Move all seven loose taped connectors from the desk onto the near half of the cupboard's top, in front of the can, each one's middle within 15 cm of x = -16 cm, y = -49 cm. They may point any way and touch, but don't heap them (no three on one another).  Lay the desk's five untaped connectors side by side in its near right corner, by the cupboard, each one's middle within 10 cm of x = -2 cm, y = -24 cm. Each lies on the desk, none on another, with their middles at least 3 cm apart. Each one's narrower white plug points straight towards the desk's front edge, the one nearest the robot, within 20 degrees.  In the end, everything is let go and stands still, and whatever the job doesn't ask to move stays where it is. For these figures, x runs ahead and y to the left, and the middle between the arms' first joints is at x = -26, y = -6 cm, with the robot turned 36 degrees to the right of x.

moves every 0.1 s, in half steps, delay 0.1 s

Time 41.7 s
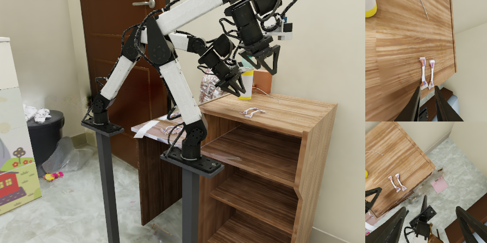C520 R563532450547588509518500402094 L558563505568571485551438440026

L417544566519504522500
L418540570519504522500
L416530569520506520500
L412528568521506521500
L410532567521508522500
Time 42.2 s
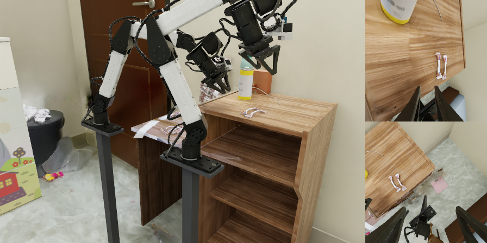C520 R563532450547588509518500402094 L544563514564576489553446435026

L409538566520506524500
L409544566520506524500
L407550565520506524500
L407552565520508524500
L409554566518508523500
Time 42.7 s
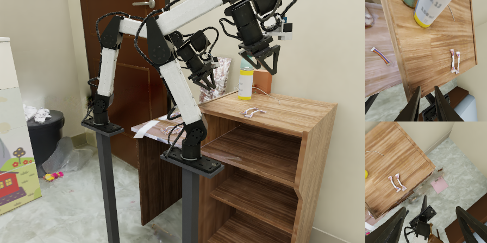C520 R563532450547588509518500402094 L530564525560580494555454430026

L411558565518506523500
L412564563516506523500
L415570560514508522500
L421574558511508520500
L431576556510508516500
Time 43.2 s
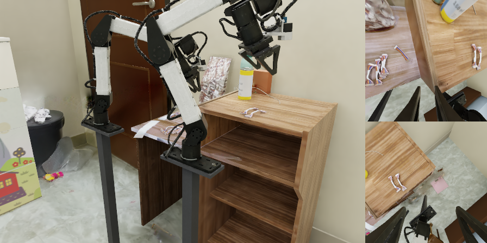C520 R563532450547588509518500402094 L516570536554584500557464426026

L440578550508508512500
L444578545507510510500
L450576543505512509500
L452576544506514507500
L452574542507514508500
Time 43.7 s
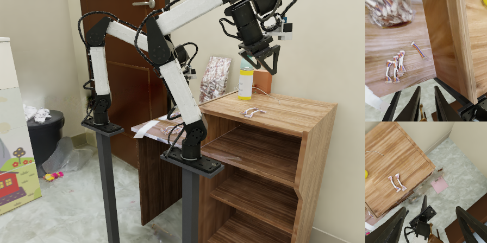C520 R563532450547588509518500402094 L505582547548587506559472425026

L453576540507516510500
L454574538508518510500
L454576538510518511500
L451580539511518514500
L450584539513518515500
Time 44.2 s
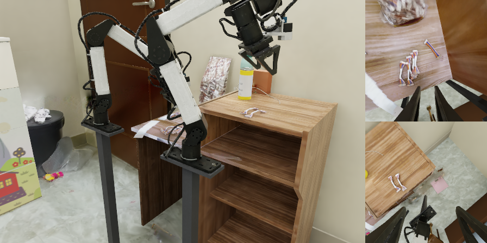C520 R563532450547588509518500402094 L497593557545589510557480421026

L449588540514518517500
L446594541515518520500
L456578529510516518500
L457576527510514518500
L460572526510512518500
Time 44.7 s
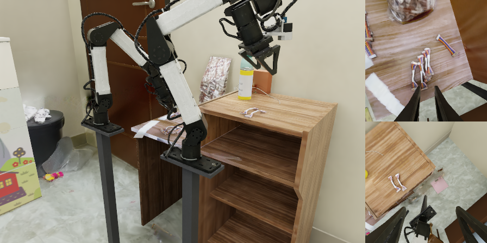C520 R563532450547588509518500402094 L491602565543589515552489415026

L456578524509512519500
L458570516506508520500
L461566509503508517500
L467562505502506516500
L465566504500504515500
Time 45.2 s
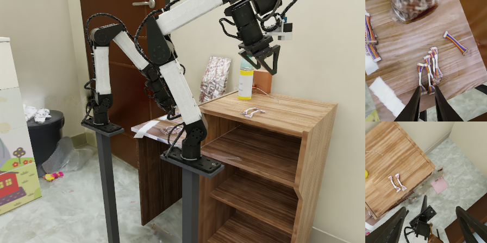C520 R563532450547588509518500402094 L489607569542589519549496413026

L462568501497504516500
L463564499497504516500
L463560499497504516500
L464560497498502514500
L462560496497502516500
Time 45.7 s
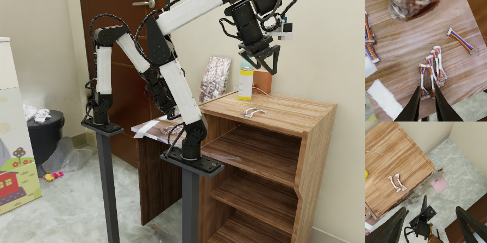C520 R563532450547588509518500402094 L488611570542589520548497412026

L462556496495502515500
L465548495495502515500
L463544494495502515500
L463544490495502515500
L463546490494502517500
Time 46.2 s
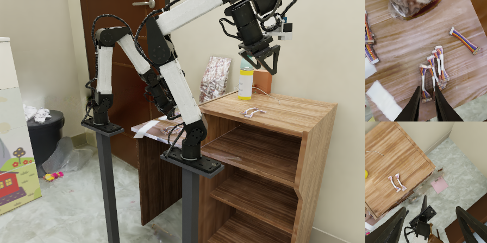C520 R563532450547588509518500402094 L488613571542588521547498412026

L463546490494502517500
L467540491493502515500
L476524494496500509500
L488510497
L497502497
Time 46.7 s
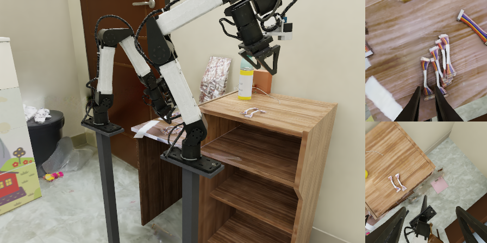C520 R563532450547588509518500402094 L484618570537591519547499412026

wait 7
L501506507
L504510515499496502500
L506510516
L510500516
L519492517503498493500
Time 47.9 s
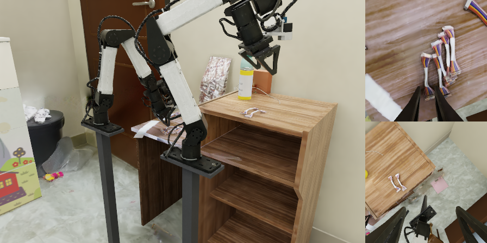C520 R563532450547588509518500402094 L482622570533593517548499412026

L520490518503498493500
L520492518503498493500
L521490516506498492500
L523494517507498490500
L525498518507498490500
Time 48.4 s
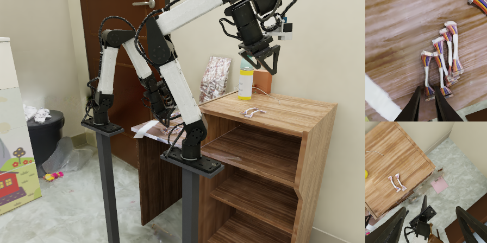C520 R563532450547588509518500402094 L481623570532593517548499412026

L523504517504498491500
L519508515504500491500
L519504515504500491500
L519502515504498491500
L517504512504500491500
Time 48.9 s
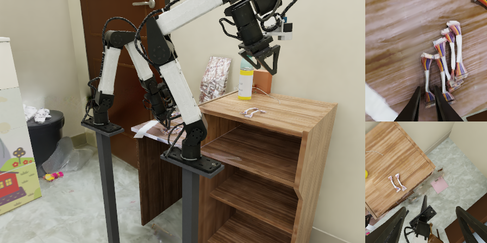C520 R563532450547588509518500402094 L482625570532593517548499412026

L517504512504500491500
L515504511504500491500
L513502510503500493500
L509502509503500493500
L510500507502500495500
